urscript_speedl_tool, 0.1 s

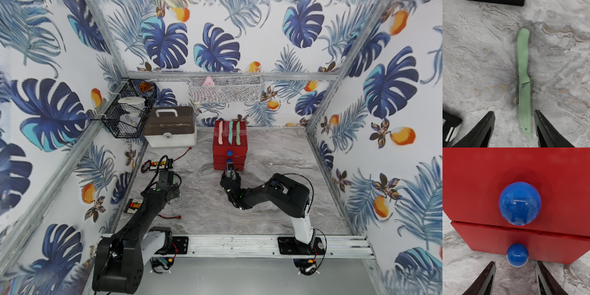R 45 810 482, -9 32 94, 99 -1 10, 46. L -261 810 366, -14 87 48, 97 2 26, 49. Camera 862, 0 77 63, 100 0 0

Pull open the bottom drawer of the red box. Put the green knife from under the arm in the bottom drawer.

speedl(in_tool([-0.011, -0.002, 0.003, 0.00, -0.02, -0.03]), a=5) # right
rq_move(127) # right
speedl(in_tool([0.000, 0.000, 0.000, 0.00, 0.00, 0.00]), a=5) # left
rq_move(118) # left
